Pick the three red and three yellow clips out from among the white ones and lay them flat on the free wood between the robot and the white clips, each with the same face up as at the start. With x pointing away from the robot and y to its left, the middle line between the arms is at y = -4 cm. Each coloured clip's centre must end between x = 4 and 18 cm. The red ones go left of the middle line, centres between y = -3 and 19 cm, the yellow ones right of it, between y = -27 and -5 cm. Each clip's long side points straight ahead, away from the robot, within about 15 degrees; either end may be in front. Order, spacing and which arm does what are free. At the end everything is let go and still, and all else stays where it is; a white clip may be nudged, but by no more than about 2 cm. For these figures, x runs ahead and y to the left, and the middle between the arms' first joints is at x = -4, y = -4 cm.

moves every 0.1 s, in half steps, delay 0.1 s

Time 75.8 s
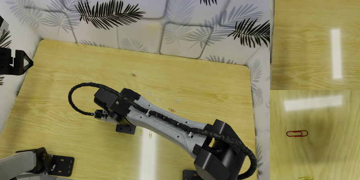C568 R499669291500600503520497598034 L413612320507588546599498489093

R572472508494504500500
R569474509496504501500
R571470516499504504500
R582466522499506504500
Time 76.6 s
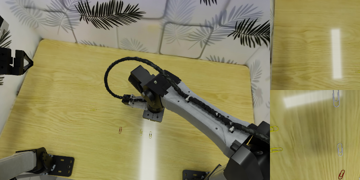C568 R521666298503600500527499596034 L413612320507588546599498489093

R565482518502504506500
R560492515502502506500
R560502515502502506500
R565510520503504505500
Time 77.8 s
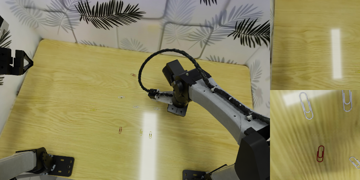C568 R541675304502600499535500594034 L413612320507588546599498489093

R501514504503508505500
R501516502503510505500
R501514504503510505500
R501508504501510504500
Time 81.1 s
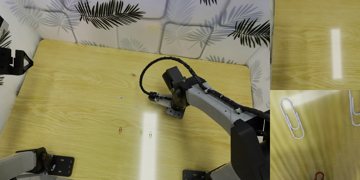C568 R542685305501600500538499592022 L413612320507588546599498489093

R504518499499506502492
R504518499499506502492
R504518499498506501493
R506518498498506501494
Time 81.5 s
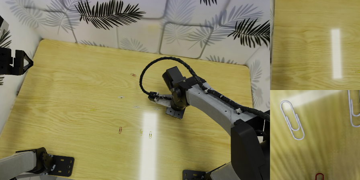C568 R541685305500600501538499592011 L413612320507588546599498489093

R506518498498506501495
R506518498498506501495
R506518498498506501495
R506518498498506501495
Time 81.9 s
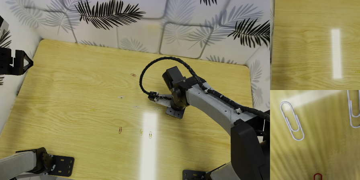C568 R541685305500600501538499592008 L413612320507588546599498489093

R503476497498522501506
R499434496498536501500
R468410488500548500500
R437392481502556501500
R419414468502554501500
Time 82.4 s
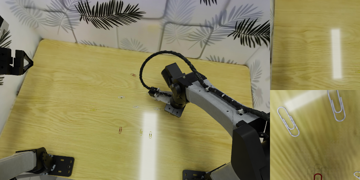C568 R537678305501600501553499585008 L413612320507588546599498489093

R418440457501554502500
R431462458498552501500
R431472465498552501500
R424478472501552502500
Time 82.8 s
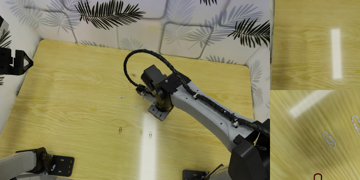C568 R523671299501600501567498574008 L413612320507588546599498489093

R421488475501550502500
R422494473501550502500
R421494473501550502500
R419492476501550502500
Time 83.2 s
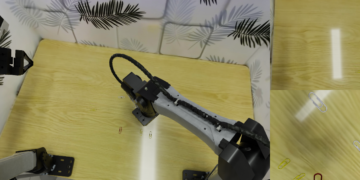C568 R510671294502600501580498560008 L413612320507588546599498489093

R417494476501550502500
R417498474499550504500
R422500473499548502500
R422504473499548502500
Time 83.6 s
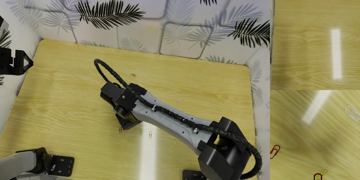C568 R496673289502600501589497545008 L413612320507588546599498489093

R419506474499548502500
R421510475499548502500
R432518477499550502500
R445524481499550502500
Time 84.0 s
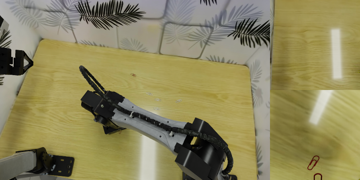C568 R483676285503600501596497528008 L413612320507588546599498489093

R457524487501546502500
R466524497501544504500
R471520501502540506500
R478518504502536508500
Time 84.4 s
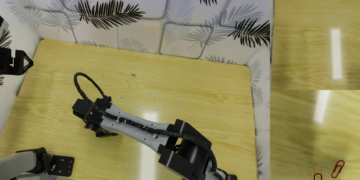C568 R479682282505600499599495509008 L413612320507588546599498489093

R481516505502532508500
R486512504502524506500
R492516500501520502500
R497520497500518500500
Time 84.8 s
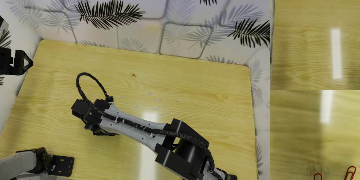C568 R477683283502600501600498498008 L413612320507588546599498489093

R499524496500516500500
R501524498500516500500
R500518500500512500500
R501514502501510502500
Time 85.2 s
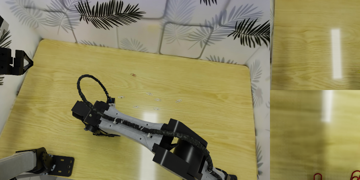C568 R477685283503600500600497492008 L413612320507588546599498489093

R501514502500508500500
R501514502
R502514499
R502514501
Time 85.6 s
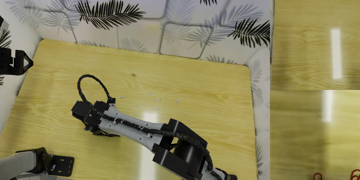C568 R477685283503600500600497491008 L413612320507588546599498489093

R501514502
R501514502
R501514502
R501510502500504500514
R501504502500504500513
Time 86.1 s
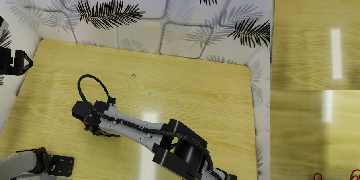C568 R477685283503600500600497491012 L413612320507588546599498489093

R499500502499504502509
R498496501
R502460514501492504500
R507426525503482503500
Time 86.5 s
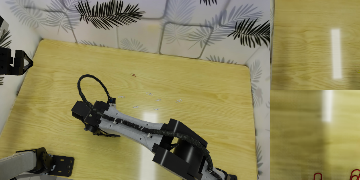C568 R477685283503600500600497491020 L413612320507588546599498489093

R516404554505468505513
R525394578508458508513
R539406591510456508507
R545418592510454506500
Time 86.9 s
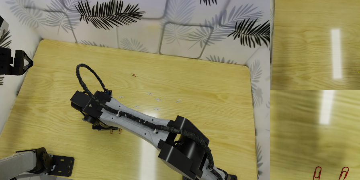C568 R478676292501600501600499507033 L413612320507588546599498489093

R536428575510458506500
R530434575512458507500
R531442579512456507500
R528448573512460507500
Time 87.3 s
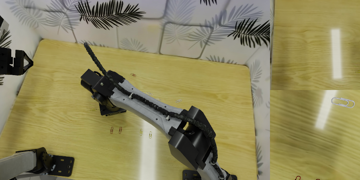C568 R483670303498600504596501526033 L413612320507588546599498489093

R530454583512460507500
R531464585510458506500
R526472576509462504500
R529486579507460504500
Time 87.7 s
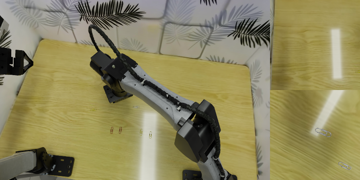C568 R487664317493599509590503543033 L413612320507588546599498489093

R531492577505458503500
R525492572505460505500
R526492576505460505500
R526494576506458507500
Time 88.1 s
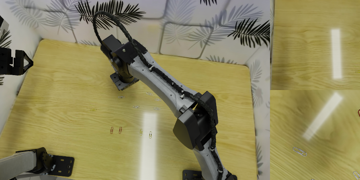C568 R492665329491599510582501558033 L413612320507588546599498489093

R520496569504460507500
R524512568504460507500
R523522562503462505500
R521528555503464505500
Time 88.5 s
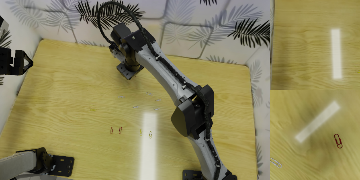C568 R496667340487599511570501571033 L413612320507588546599498489093

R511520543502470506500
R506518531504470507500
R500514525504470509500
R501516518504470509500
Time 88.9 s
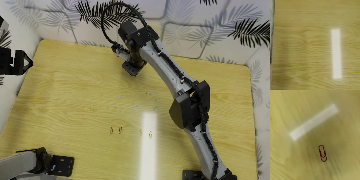C568 R498672345486599509559501581033 L413612320507588546599498489093

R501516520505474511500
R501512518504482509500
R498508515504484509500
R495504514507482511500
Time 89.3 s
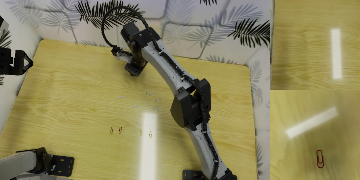C568 R499675347484598508550501587033 L413612320507588546599498489093

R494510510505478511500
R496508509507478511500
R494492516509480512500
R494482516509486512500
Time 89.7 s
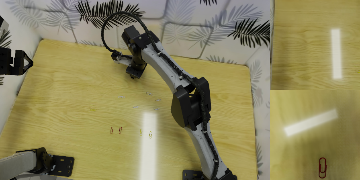C568 R499682346484599505540502592033 L413612320507588546599498489093

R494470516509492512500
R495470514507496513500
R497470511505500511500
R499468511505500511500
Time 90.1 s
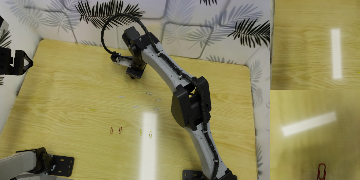C568 R499682346482598506537501593033 L413612320507588546599498489093

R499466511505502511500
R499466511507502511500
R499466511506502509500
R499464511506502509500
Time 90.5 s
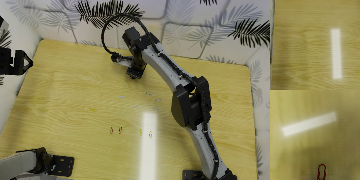C568 R499683346482598505537502593033 L413612320507588546599498489093

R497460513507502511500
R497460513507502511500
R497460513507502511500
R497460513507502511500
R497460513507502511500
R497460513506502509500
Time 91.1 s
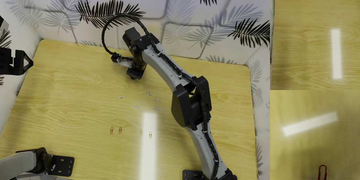C568 R499683346481598505537502593033 L413612320507588546599498489093

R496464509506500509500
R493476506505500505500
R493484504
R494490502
